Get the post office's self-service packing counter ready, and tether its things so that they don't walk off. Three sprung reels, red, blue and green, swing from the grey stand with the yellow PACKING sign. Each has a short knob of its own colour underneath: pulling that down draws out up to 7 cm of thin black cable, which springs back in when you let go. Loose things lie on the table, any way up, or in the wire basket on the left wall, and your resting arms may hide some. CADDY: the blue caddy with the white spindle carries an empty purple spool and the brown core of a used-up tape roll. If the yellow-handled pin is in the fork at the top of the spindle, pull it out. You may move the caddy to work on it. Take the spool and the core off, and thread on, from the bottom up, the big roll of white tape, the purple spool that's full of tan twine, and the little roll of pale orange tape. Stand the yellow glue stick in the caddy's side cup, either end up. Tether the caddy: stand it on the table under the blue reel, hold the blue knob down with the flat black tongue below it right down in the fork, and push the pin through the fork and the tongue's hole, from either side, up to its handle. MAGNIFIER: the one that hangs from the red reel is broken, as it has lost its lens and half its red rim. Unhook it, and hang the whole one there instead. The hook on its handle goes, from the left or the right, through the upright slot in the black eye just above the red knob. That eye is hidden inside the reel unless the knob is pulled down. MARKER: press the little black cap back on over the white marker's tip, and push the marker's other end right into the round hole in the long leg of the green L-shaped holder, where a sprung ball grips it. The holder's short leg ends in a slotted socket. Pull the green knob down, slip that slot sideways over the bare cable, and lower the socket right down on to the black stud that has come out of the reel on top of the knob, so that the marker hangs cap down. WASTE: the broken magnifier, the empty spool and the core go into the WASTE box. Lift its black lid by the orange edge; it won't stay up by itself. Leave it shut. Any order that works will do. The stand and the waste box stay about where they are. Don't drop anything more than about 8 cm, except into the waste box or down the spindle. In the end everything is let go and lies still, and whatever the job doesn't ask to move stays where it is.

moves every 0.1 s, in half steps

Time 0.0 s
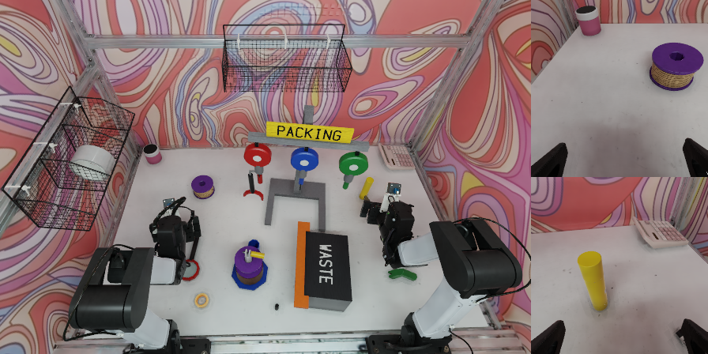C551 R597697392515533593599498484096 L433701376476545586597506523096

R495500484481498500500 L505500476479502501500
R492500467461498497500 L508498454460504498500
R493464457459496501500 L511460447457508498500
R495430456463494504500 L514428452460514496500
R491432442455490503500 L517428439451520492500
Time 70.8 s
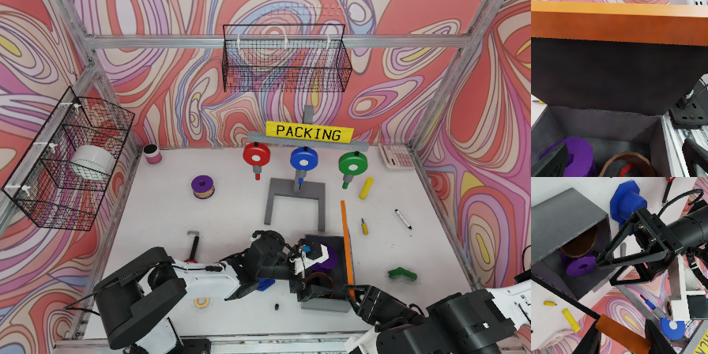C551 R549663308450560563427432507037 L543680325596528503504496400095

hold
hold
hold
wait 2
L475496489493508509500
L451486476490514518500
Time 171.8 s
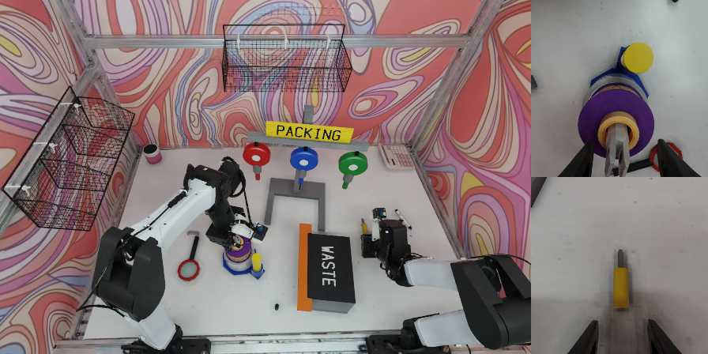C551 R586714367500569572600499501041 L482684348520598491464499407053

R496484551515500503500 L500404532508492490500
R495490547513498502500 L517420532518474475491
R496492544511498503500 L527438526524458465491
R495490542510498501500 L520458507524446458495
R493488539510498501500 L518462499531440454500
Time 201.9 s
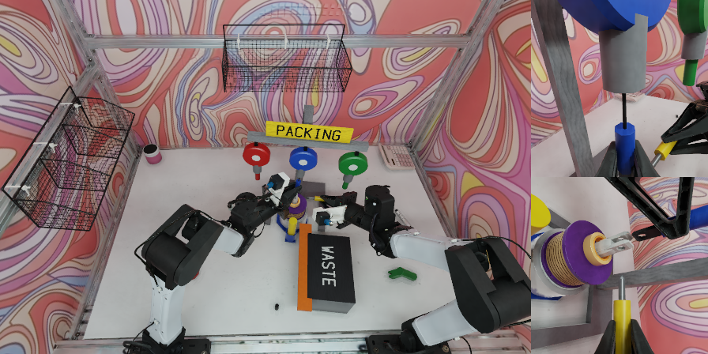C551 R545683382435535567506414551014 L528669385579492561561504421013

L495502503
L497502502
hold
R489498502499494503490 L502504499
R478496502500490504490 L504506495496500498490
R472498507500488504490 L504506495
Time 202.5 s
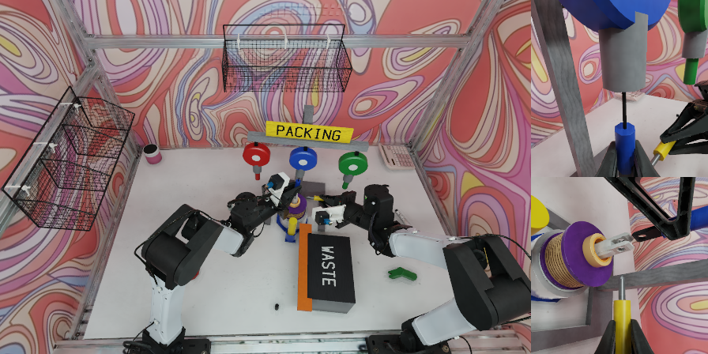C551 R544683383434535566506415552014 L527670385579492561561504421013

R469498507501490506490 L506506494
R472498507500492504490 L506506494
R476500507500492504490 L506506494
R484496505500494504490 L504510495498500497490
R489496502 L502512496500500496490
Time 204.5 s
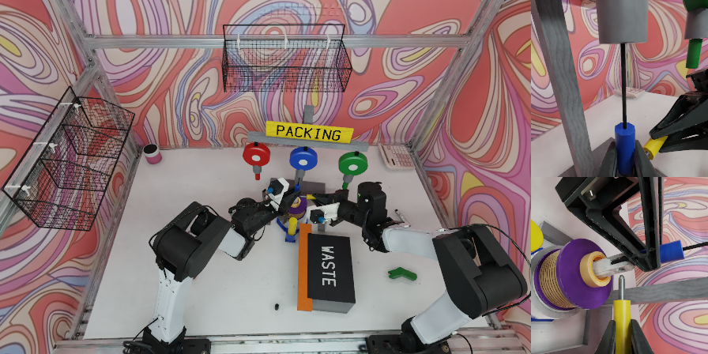C551 R539683384430533563506415552014 L528675385579491561561504421013

R509512488498522492490 L500512496
R500506493499520494490 L501512495
R498496501500516496490 L501512495
R499498503499510498490 L500512496
R502498503499506498490 L500512496
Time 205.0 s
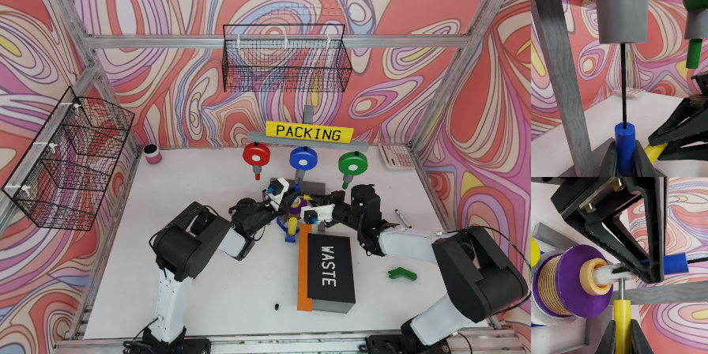C551 R537683384434535567507414551014 L528675385579491561561504421013

R505500501 L500512496
R505500501 L501512495
R499502503 L500512496
R491502505499506498490 L500512496
R481502504 L500512496
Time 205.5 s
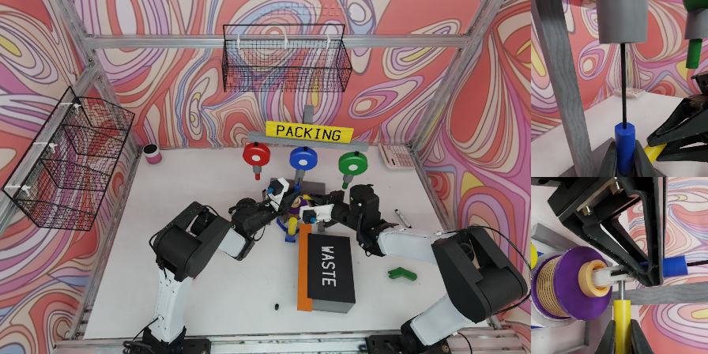C551 R536683384435535568507414551014 L528675385579491561561504421013

R473504502497502499490 L500512496
R475502501 L500512496
R477500500497498499490 L501512495
R485500497 L500512496
R489500497 L500512496
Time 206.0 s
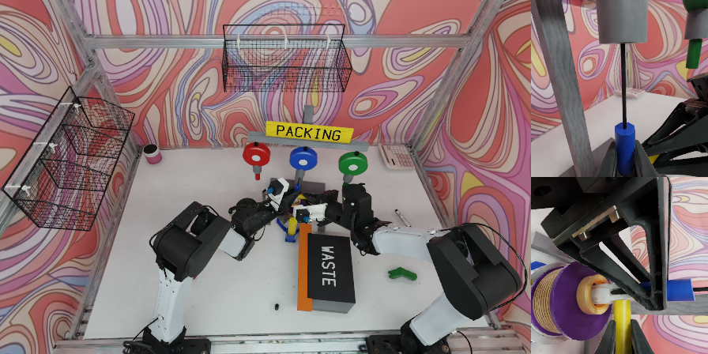C551 R533683384436536568507415552014 L528675385579491561561504421013

R494500497 L501512495
R494500497 L500512496
R494500497 L500512496
R494500497 L500512496
R494500497 L500512496
R494500497 L501512495
R494500497 L501512495
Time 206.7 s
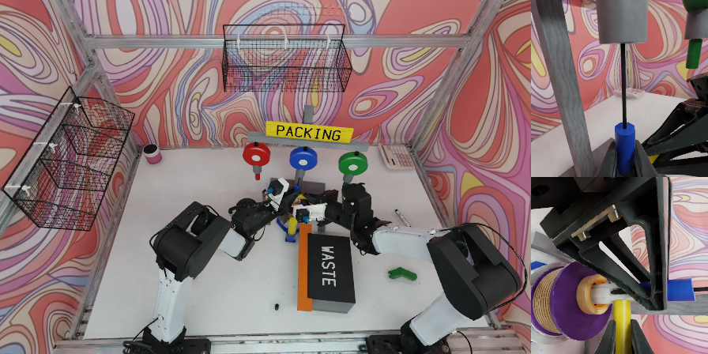C551 R533683384436536568507415552014 L528675385579491561562504421013

R494500497 L500512496
R497500499 L500512496
R499500503500500500490 L501512495
R499500503500500500519 L501512495
R499500503500500500519 L501512495
R501500502500500500516 L501512495
R508508502 L501512495
R511510503 L501512495
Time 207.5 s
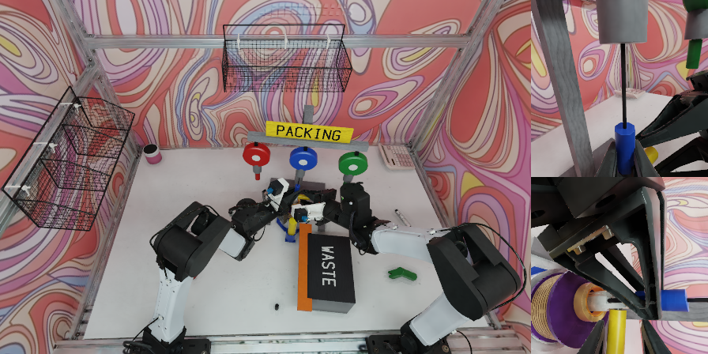C551 R531682384435535567507415551031 L528675385579491561562504421013

R511510503 L500512496
R519512482496500498500 L501512495
R529512459494496497500 L501512495
R540508453494496497500 L499504498498500501490
R542494457499500498500 L497498502
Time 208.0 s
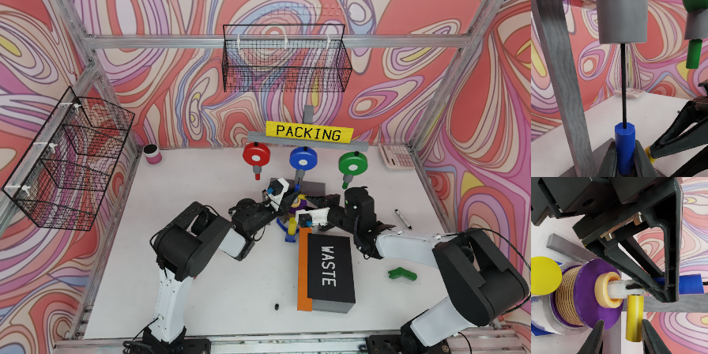C551 R534684380434538565506416554031 L528675385579491561562504421013

R537480469 L497498502500500500519
R535482472503502498500 L497500502500500500519
R530480480503504498500 L484504484500502500515
R526482485 L475480461511506496500
R519492489 L464482454511506498500
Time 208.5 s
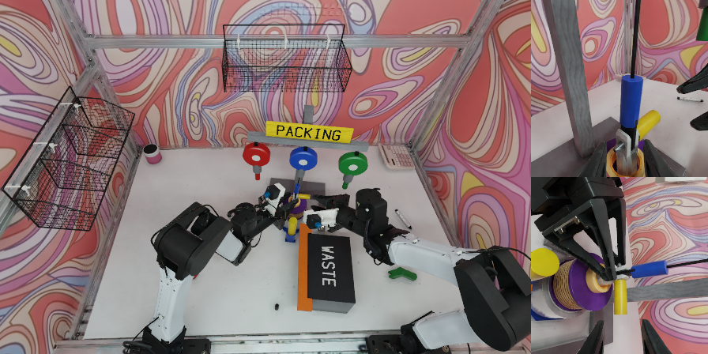C551 R538678377435535567508415552031 L523686383577502564564497423031

R517502490 L463458457519506496500
R514508492 L478414467531508489500
R511504491 L484408470534510487500
R509504492 L497398479539510487500
R509504492 L505390485540512486500
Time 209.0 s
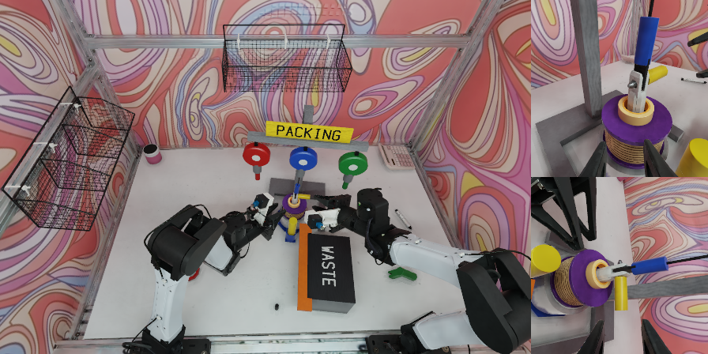C551 R539678377435536567508415553031 L515692380574509566567494426031

R509502492 L513380487544512483500
R507502496 L515380486544512483500
R503502498 L517382485542514485500
L517384485542514485500
L517384485542514485500
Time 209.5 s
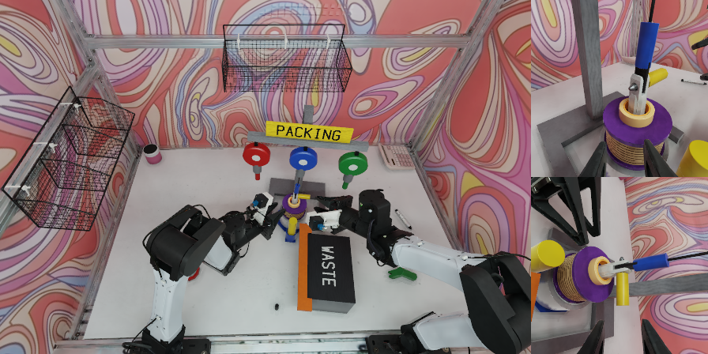C551 R540679376436536568507415552031 L515691380575508566566494425031

L517386485542512485500
L514396489540510486500
L511418491532508488500
L509446495523506491500
L506464499515502494500
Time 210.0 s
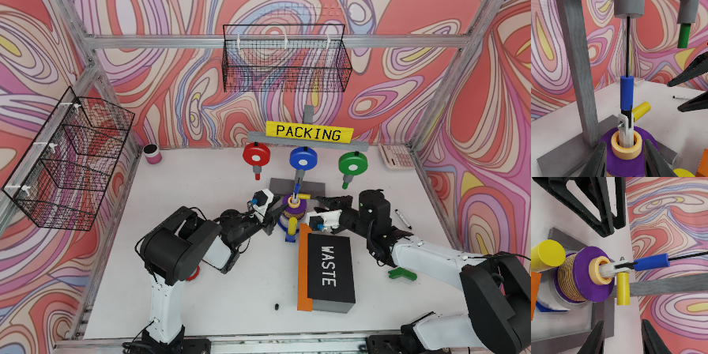C551 R540679376436536567507415552031 L517680378578495562562502422031

L503474501510500494500
L501484502505500497500
L499494503
hold
hold
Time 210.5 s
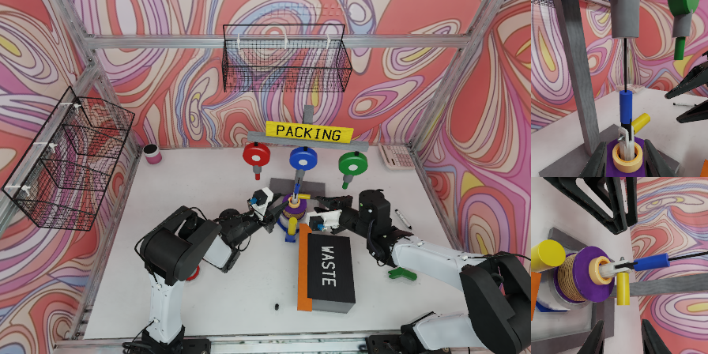C551 R540679376436536567507415552031 L517677378578491562562504422031

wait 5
L498504501
L498504501
L500504500
L500504500
L500504500
hold
hold
hold
hold
L480556498468492517510
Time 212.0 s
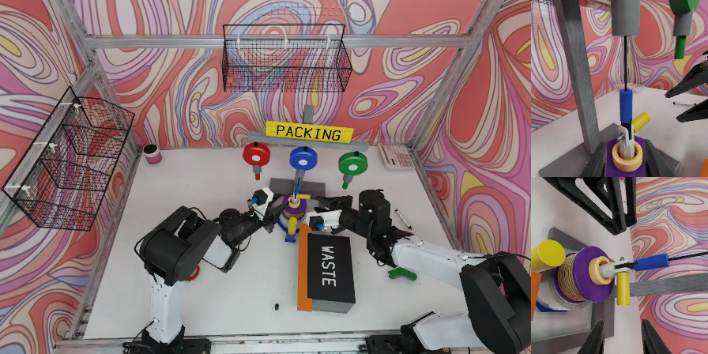C551 R540679376436536567507415552031 L517677378578493562562503422033

L459612494437484535510
L436616478423480543506
L418608467421478544500
L411580464428480543500
L414562465433482540500
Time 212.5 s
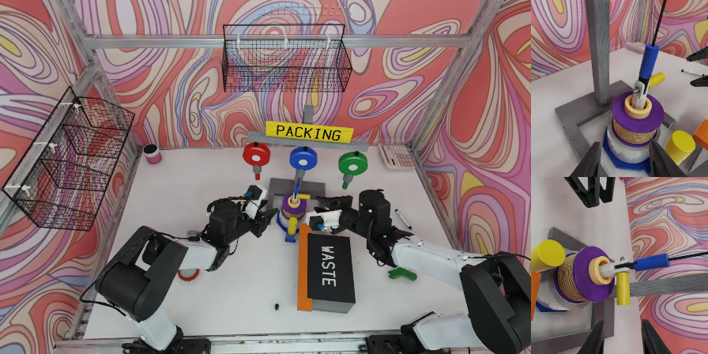C551 R540679376436536567507415552031 L508683376571525566569492428041

L410564458431482541500
L410566453430484543500
L407564448429484544500
L404562443429484544500
L402564440424484545500
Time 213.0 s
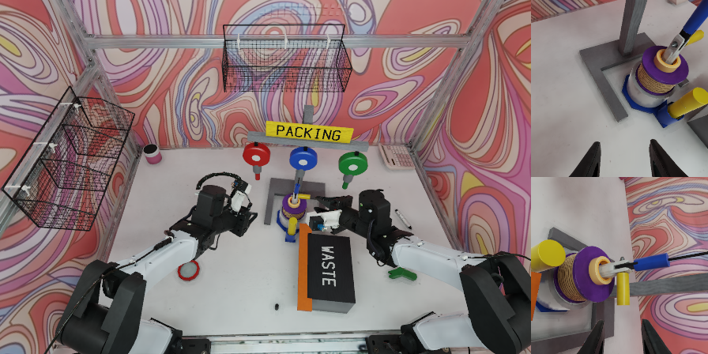C551 R540679376436536567507415552031 L491685371553562558581483443041

L400568436421484544500
L400562436423486543500
L400560433422486541500
L402558432420486542500
L401554431420486542500
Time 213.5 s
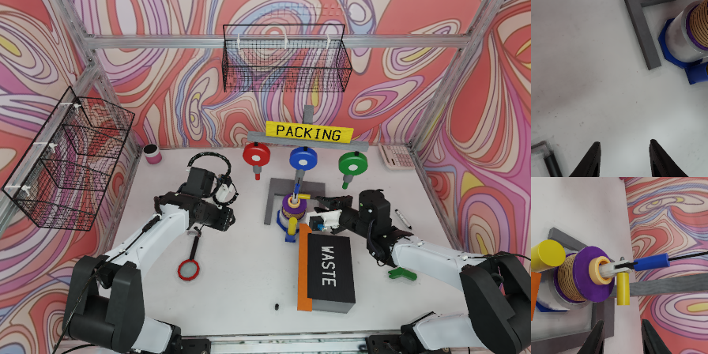C551 R540679376436536567507415552031 L474688367532588534590483460041

L403546430420486542500
L402544428419486541500
L404540429419482541500
L406536428418478539500
L410532430420480538500
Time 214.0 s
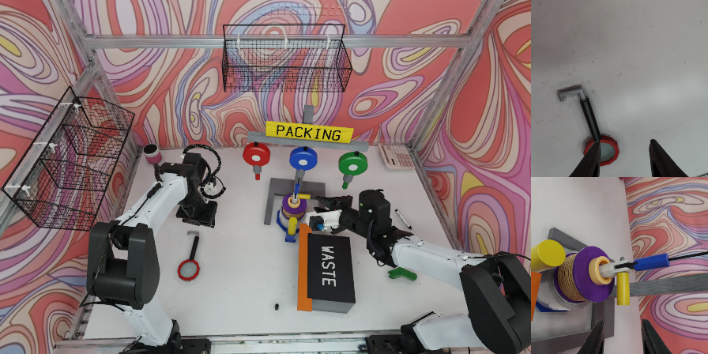C551 R540679376436536567507415552031 L458691364510600501597491477041

L413530435422480537500
L428532452434482530500
L443534466443484522500
L460550456454488516500
L471566447458490511500
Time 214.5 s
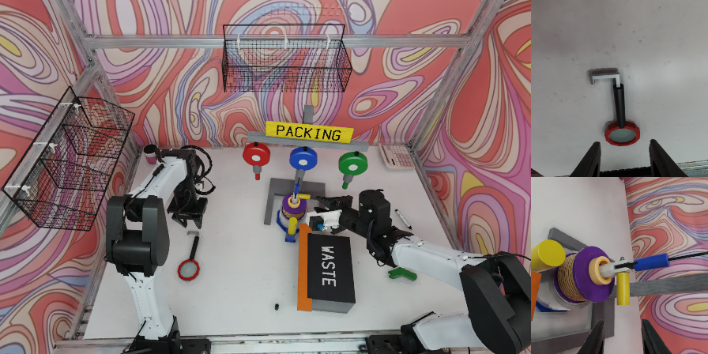C551 R540679376436536567507415552031 L448697365499598479599498488041

L480556435465494507500
L486546434469494507500
L488530444474496506500
L490520455478496506500
L491512461480498505500
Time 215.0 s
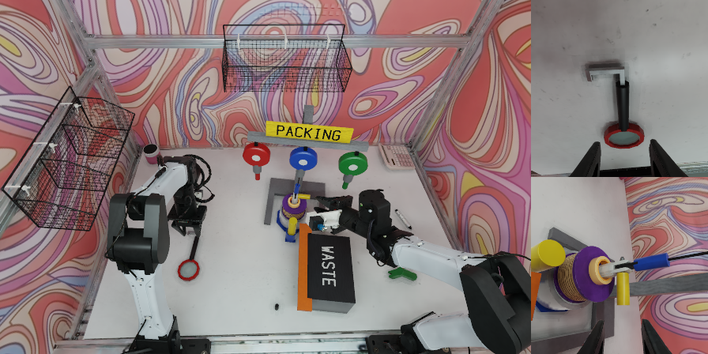C551 R540679376436536568507415552031 L447702361498597474599499490041

L492512458480498505500
L491512457478498506500
L491512457477498504500
L491508461480498505500
L493506469483498503500
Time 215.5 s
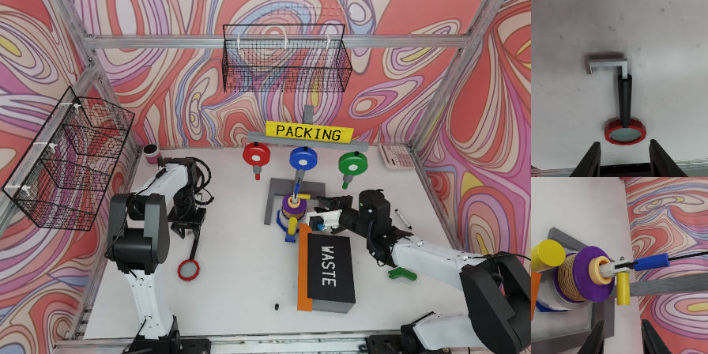C551 R540679376436536568507415552031 L446703359497595470600500490041

L496508477487498501500
L498506485491500501500
L499504494
hold
hold
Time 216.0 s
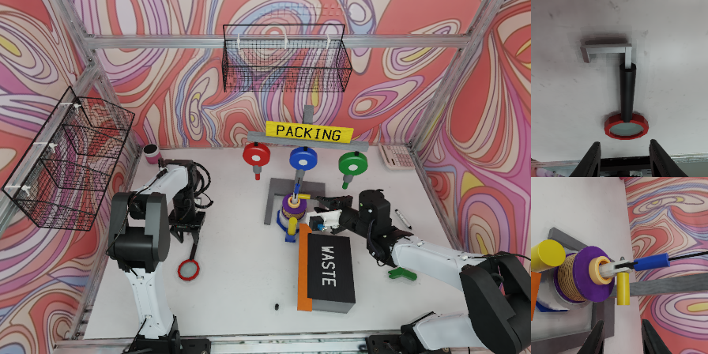C551 R540679376436536568507415552031 L445704356496594465600500491041

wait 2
L509520504503502501500
L516542504505506501500
L517556497505506501500
L516558495505506501500
L505548497506502499500
L496540498506498499500
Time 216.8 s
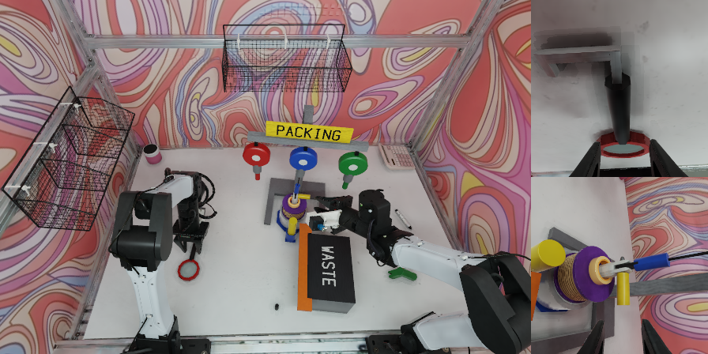C551 R540679376436536568507415552031 L447712352495593463599501489041

L495530499506498499500
L496522500504498500500
L499514505506498499500
L501508509506500499500
L501506509
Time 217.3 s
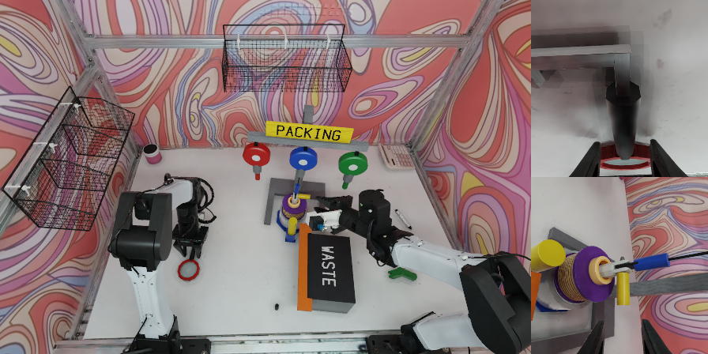C551 R540679376436536568507415552031 L446716350495593463599501489041

L501504509
L501502509
L502502508
L501502506
L500502504
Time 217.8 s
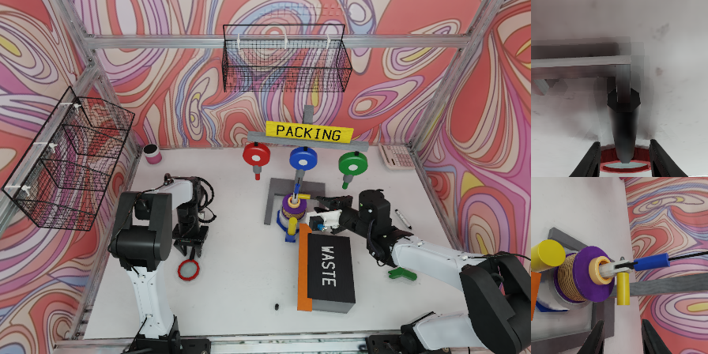C551 R540679376436536568507415552031 L446716351495593464599501489041

L501500502502500499460
L501500502500500500460
L500498500500500500481
L500498500500500500487
L500498500500500500487
L500498500500500500487
L500454493497500499490
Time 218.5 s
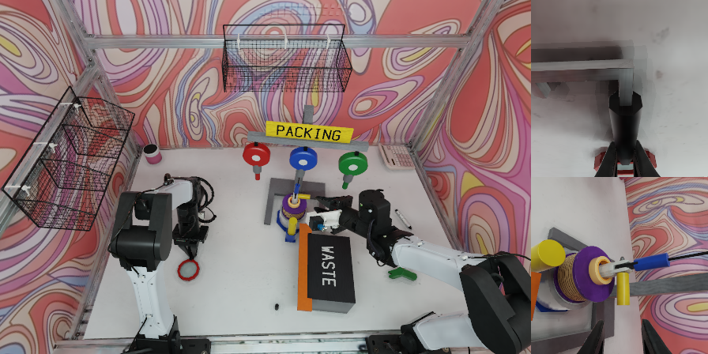C551 R540679376436536568507415552031 L446716351496593464599501490014

L499408487494500501490
L500396496498500501490
L501398509504500500490
L501432502
L500462493
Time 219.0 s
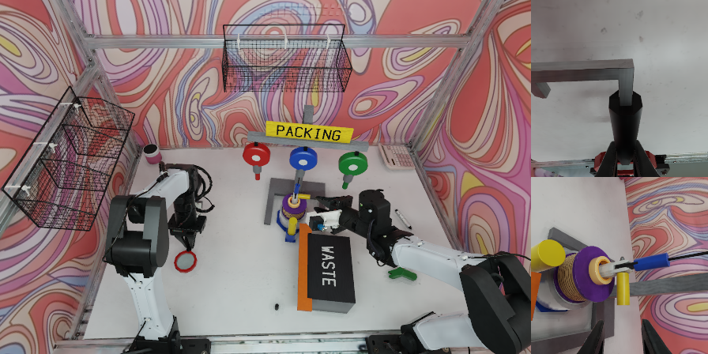C551 R540679376436536568507415552031 L446704352496594465599501490014

L500478488
L500480493
L501482497
L500484500
L500486504
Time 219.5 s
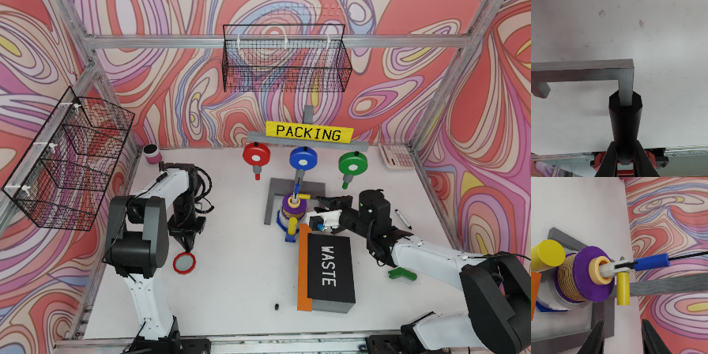C551 R540679376436536568507415552031 L446702351496593463599501490014

L500490504
L499496503
L500500500
hold
hold
R492492486483506522540 L530502508510484485490
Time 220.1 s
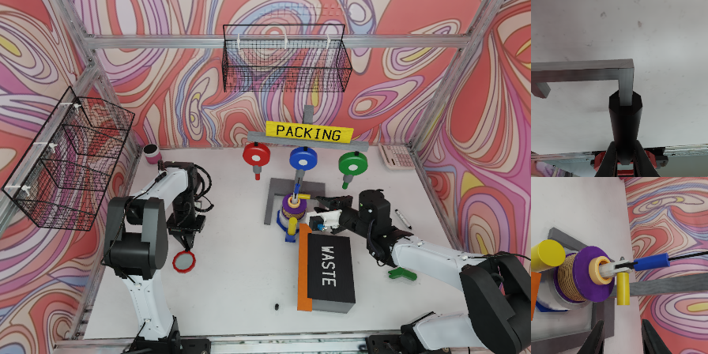C551 R540679376436536568508415553041 L446701351496593464599500490014

R484482472466510541540 L558502515520468467490
R482466462458514555540 L575484521528458458490
R481444453459514561521 L580470525533454453490
R488436456461518565511 L587456530537454453490
R495440461459522564500 L594450530538454450490
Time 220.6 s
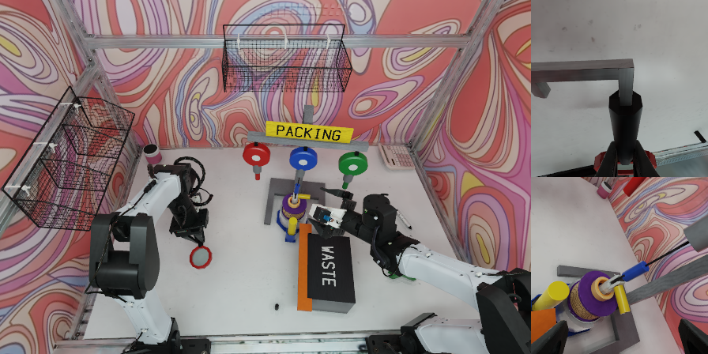C551 R538672370432529568538435566091 L457694353523596484597479510013

R496442465461522567500 L595444532538454450490
R495436468463520571500 L594440537539454449490
R495440468463518571500 L593436543539452449490
R494438471463518571500 L590432547540452446490
R494440471463518571500 L586426551543452447490
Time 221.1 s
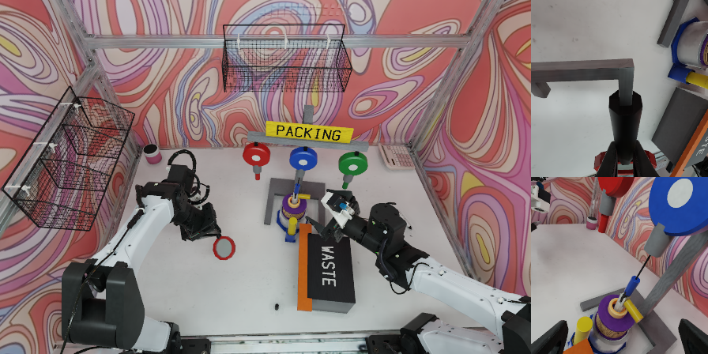C551 R537662364432518571566473570091 L471682354546587516583451528013

R497446472463518571500 L585422554545452446490
R498450473463518571500 L578416558550450447490
R502454476464518572500 L573412561553446448490
R501456478464520572500 L570404563557444448490
R504456479464520572500 L566396565561444446490
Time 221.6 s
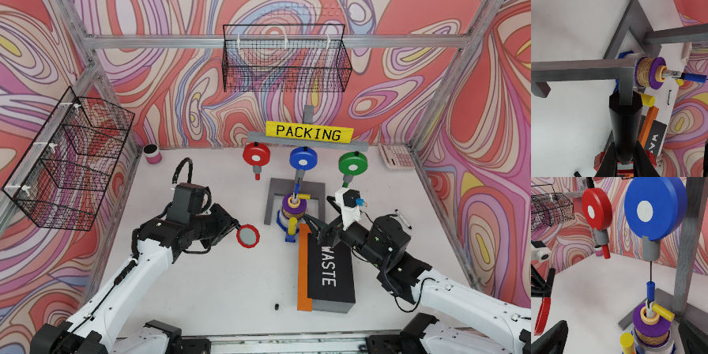C551 R535657358434508574574518564091 L484673355556567549559427534014

R505456481465520574500 L564386562565444441490
R506458483465520574500 L561378559567444437490
R506464483465520574500 L563382551565446436490
R508468482465520574500 L561386545563448433490
R507476484464520572500 L559398533557454436490
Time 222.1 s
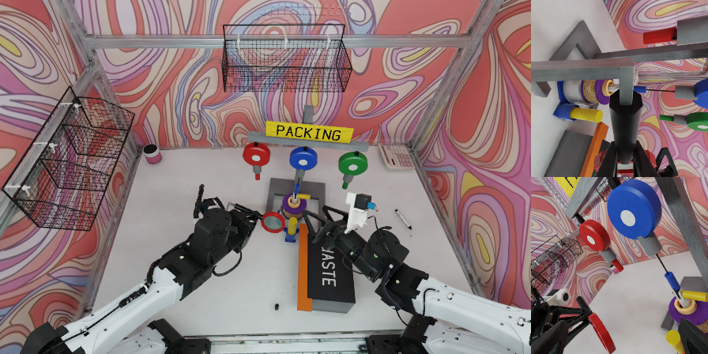C551 R533653354439502579566557549091 L497665357554540574534409524013

R506484487463522571500 L554410524552458439490
R506488487465522570500 L545424517545464446490
R506494487464522568500 L539432514540468451490
R507500484464522568500 L527446514532474460490
R509500483462520569500 L519458512527480468490
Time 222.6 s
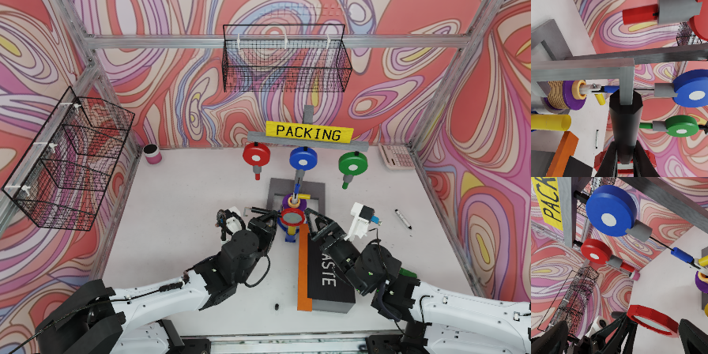C551 R531653349449499586536590523091 L509665357545518587516402512013

R503494482465518570500 L510444513524484470490
R500486481468518568500 L505428513524488470490
R490484478472510558500 L503428510520492472490
R482476478478504553500 L505434509520496474490
R481484500485502534500 L509440507516498476490
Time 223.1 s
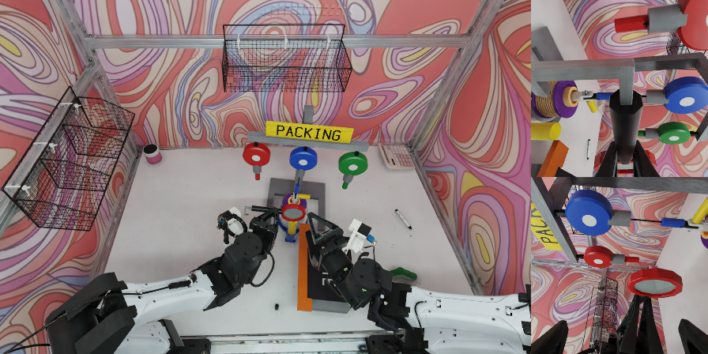C551 R528654344454499589504600503091 L509663358541513590512401508014

R477496520490502515500 L510442506516498476490
R486504531495504503500 L510444506516498479490
R497502534497506499500 L510444506516498479490
R501490521 L509448504516500479490
R496480509 L505456501513500483490
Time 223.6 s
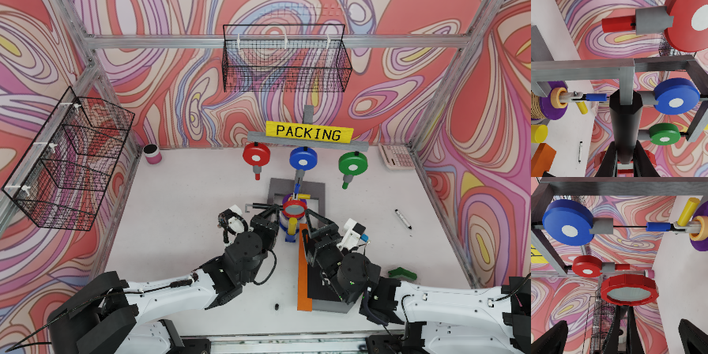C551 R528658349457504590503600497091 L510660359540509591508401506014

R492476502 L503466501510500485490
R492476502 L502474499507500489490
R492476502 L502482499507500491490
R492476502 L502488499504502495490
R494482501 L500496500
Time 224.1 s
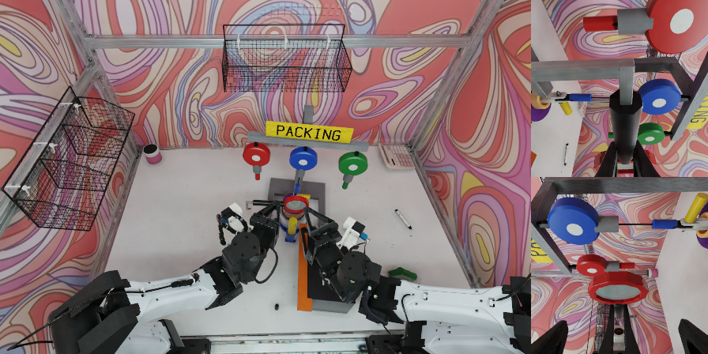C551 R527656349457502590500600498091 L510655359540502592501400501014

R498490501
hold
L500504500
L502504499
L502504499
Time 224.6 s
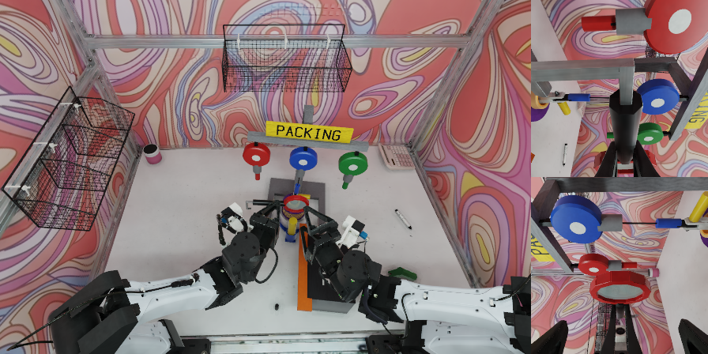C551 R526655349456502590501600498091 L511655359540501591501400501014

L502504499
L500504500
L500504500
L500504500
L499504498
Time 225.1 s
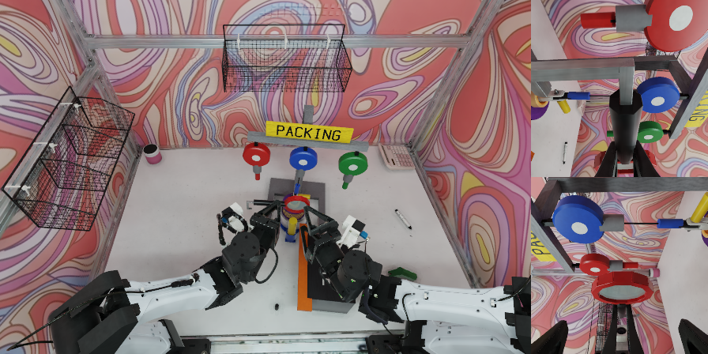C551 R527655349456501590501600499091 L511655359541501591501400501014

L499504498
L498504501
L498504501
L499504498
hold
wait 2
